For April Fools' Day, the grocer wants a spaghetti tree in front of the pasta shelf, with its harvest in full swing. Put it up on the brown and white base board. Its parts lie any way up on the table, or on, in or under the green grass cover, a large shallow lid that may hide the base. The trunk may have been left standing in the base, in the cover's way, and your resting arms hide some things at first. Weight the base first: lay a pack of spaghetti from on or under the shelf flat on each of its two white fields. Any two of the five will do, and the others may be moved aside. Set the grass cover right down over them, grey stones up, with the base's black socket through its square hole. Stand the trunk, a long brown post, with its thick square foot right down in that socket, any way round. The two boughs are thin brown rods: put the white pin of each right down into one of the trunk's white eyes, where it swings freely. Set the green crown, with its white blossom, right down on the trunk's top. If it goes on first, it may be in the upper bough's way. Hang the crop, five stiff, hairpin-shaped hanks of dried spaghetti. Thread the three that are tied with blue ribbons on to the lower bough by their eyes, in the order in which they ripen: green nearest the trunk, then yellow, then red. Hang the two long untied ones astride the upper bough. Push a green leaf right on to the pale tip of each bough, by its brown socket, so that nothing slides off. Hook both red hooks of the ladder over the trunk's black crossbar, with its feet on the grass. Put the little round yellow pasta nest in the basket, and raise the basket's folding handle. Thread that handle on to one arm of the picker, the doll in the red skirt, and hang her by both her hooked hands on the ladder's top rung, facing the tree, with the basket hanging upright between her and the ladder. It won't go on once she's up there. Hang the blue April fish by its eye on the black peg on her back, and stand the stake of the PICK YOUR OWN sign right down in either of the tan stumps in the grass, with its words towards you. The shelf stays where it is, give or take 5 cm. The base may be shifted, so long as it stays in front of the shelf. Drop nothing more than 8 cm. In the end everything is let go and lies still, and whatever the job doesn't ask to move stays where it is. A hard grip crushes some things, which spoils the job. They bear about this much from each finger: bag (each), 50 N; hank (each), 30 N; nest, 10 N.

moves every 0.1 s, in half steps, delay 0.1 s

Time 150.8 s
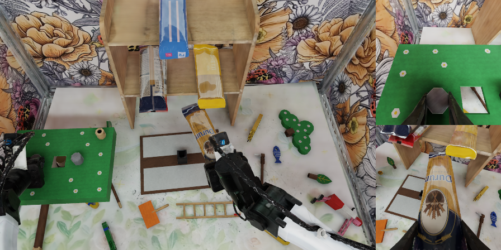C558 R522678335473557578593493537056 L397683334496562578600501505028

R488400484528466527490
R485404486528470527490
R481406494528476524490
R482408496528476524490
R485408496528476524490
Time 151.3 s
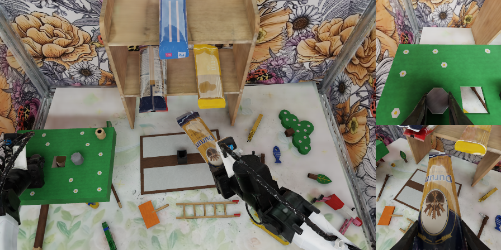C558 R524678331461558572587496550056 L397683334496562578600501505028

R488406494528476524490
R485402494529476526490
R480402497529480526490
R478402501531484524490
R478404507531486524490
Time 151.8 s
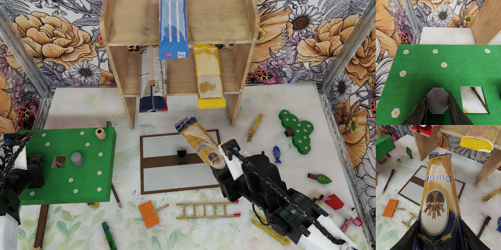C558 R525678328456559567583498556056 L397683334496562578600501505028

R479404508531488524490
R480402510531490524490
R480402510531492524490
R481406512531492524490
R479418516528494521490
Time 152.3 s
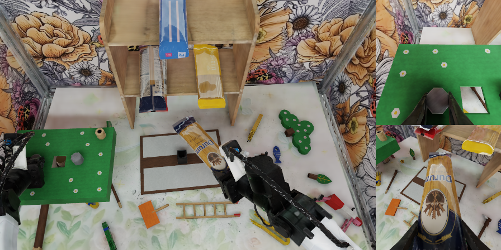C558 R525676327453557567581498558056 L397683334496562578600501505028

R480432520524496519490
R480446520519498516490
R485456516515500514490
R489464516513502510490
R491470512509502508490
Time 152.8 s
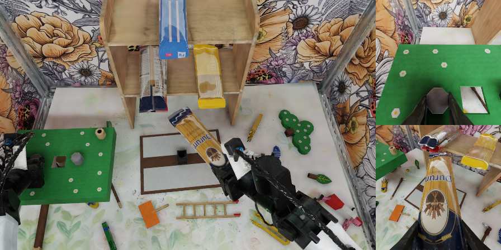C558 R524670328448549570580499560056 L397683334496562578600501505028

R494478509506502505490
R496488505
hold
R500508500
R500510500
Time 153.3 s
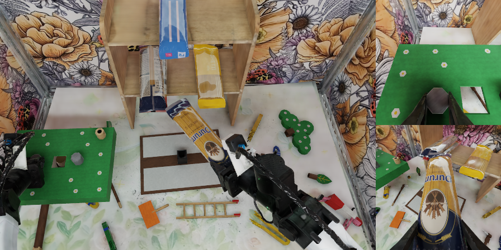C558 R522665329446543572580499560056 L397683334496562578600501505028

R500510500
R502510499
R503508500
R503506500
R503506500
R502506499
R502506499
R507502490500492500490
R512500483500482500490
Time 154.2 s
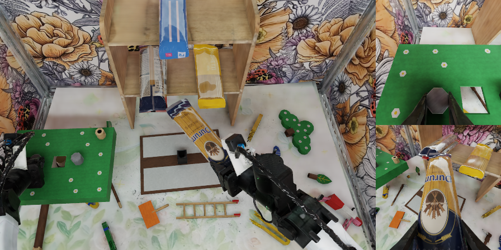C558 R522666330447544572580499560056 L397683334496562578600501505028

R515500474501472502490
R516498465503466500490
R510500460507462502490
R503506458508458501490
R502514459510458500490
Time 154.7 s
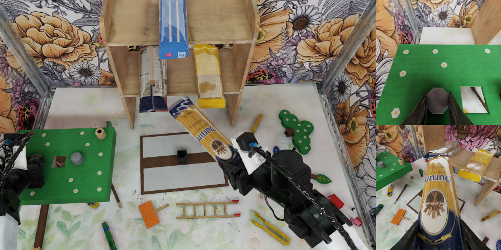C558 R527662329439540569575499566056 L397683334496562578600501505028

R500510463511458502490
R506528471516454501490
R514546479521452502490
R514568495520456500490
R505576506516462501490
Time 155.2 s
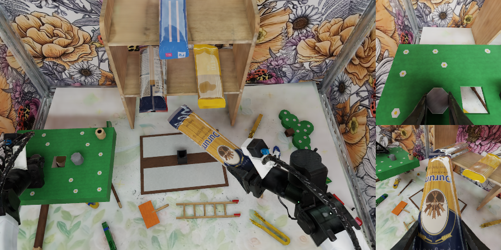C558 R533667328430537561564495577056 L397683334496562578600501505028

R490566510514464502490
R479566516510466503490
R478570517507470502490
R476574521502472503490
R479564508501476504490
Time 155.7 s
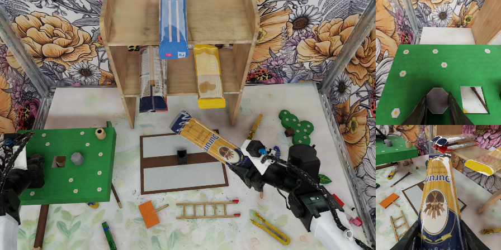C558 R534681336425536556556490582056 L397683334496562578600501505028

R479566508498478504490
R477568510495478504490
R472576516492478503490
R476564505491480504490
R472552513492478506490
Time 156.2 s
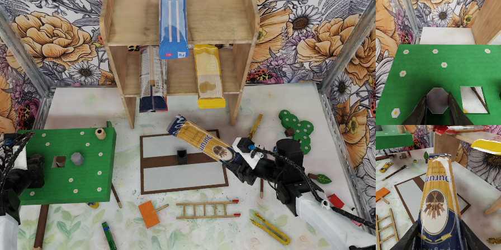C558 R532696344424540551553493584056 L397683334496562578600501505028

R465536524498476507490
R462532529498476507490
R458538531496474505490
R456542528495474506490
R458536521493474508490
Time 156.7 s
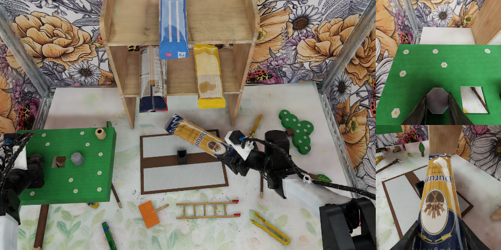C558 R529706355423543548551495586056 L397683334496562578600501505028

R454544512490468507490
R449552506488462507490
R454542492488462507490
R454548479483458508490
R456548468480456507490
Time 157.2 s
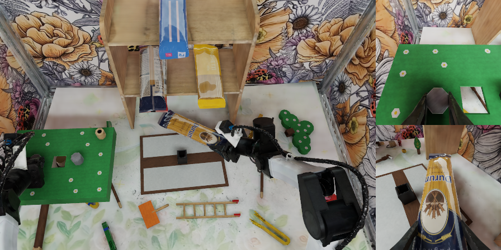C558 R523713368420543543544493589056 L397683334496562578600501505028

R458538464480458507490
R461536462480460507490
R465532456479462508490
R466530458480462510490
R471528452478466511490
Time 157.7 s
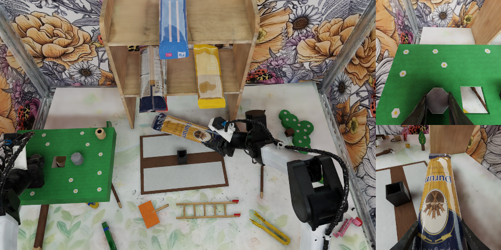C558 R519718374417544534533491594056 L397683334496562578600501505028

R475524446477470510490
R475518446476472511490
R476514451478474511490
R476514455480476513490
R478516454480476513490
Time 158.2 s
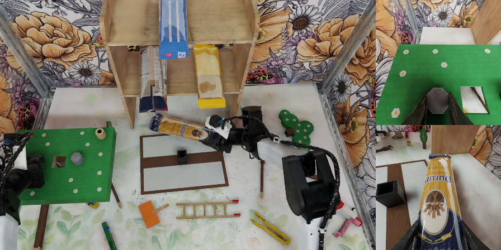C558 R517720376416544530529490595056 L397683334496562578600501505028

R478518451477476512490
R480516447477476512490
R481512442477476512490
R482510439477478512490
R482510439477478512490
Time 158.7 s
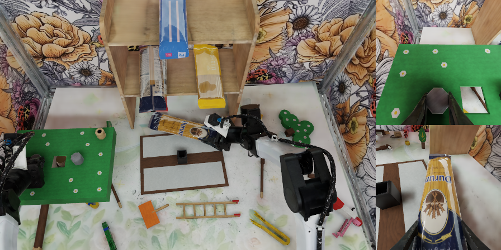C558 R516721378415544530528489595056 L397683334496562578600501505028

R483510440476478511490
R484510442476478511490
R488508447478482511490
R490504460483486510490
R493500470489490508490
